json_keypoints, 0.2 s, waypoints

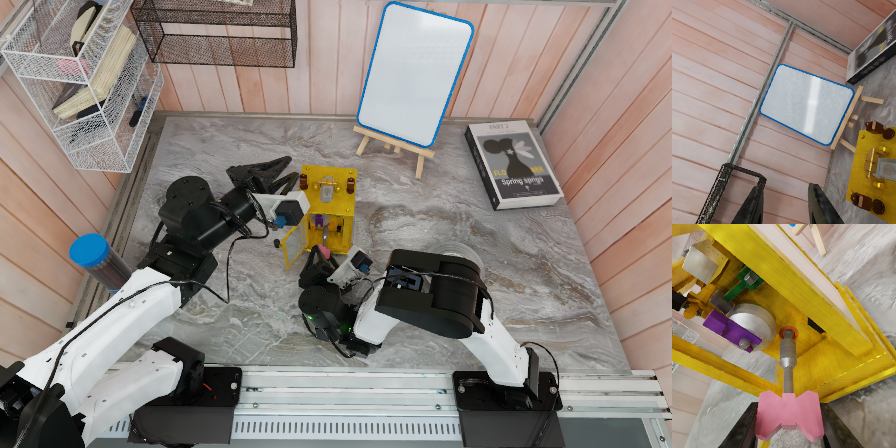R 272 57 54, 98 12 -15, -3 -67 -74, 35. L 292 111 315, 72 -69 2, -28 -32 -90, 29. Camera -151 41 839, 54 -2 -84, 1 -100 2
{"right": {"points": [154.2, 42.5, 72.0, 272.9, 75.3, 74.4, 271.0, 38.4, 33.2]}, "left": {"points": [205.4, 194.5, 312.2, 284.9, 103.4, 292.7, 298.8, 119.2, 336.8]}}

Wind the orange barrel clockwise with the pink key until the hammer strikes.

{"right": {"points": [123.1, 43.5, 76.1, 241.1, 64.7, 64.6, 240.4, 51.1, 49.9]}, "left": {"points": [209.8, 206.3, 311.0, 275.7, 124.4, 247.9, 301.6, 127.6, 290.9]}}
